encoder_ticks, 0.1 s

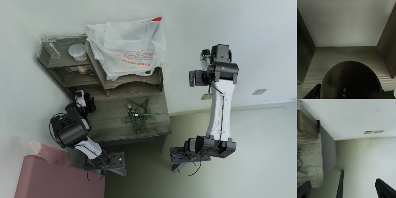R joints -14 76 97 -83 -6 -10, 273 -278 304, 47 0 -88, -3 -100 -1, 94. L joints 27 96 18 52 25 11, 357 336 60, 92 1 -38, 1 -100 0, 71. Camera -152 -14 965, 47 -2 -88, -8 -100 -2
1892,2915,3152,1098,1979,1929,94,2360,3141,2258,2645,2333,2171,71

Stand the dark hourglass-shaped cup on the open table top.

1892,2915,3152,1098,1979,1929,95,2360,3141,2258,2645,2333,2171,65
